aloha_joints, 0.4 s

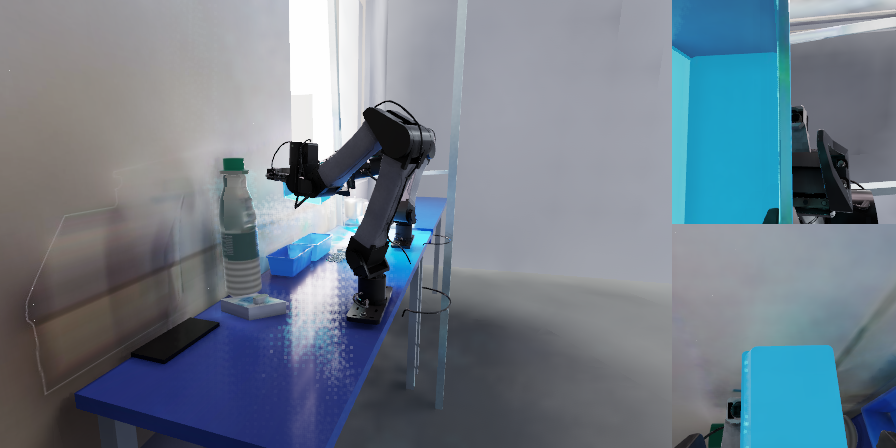R joints 68 58 38 7 43 88, 225 -50 266, 90 40 -18, -8 -25 -96, 92. L joints -25 68 31 41 57 -89, 229 50 277, 13 -99 3, -8 2 100, 3. Camera -152 1117 350, 27 -94 -19, -96 -28 0
[-0.441, 1.179, 0.545, 0.713, 0.997, -1.556, 0.04, 1.182, 1.014, 0.665, 0.127, 0.759, 1.530, 1.00]

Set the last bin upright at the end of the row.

[-0.566, 1.332, 0.708, 0.465, 1.021, -1.130, 0.00, 0.972, 1.089, 1.001, -0.547, 0.699, 1.550, 1.00]
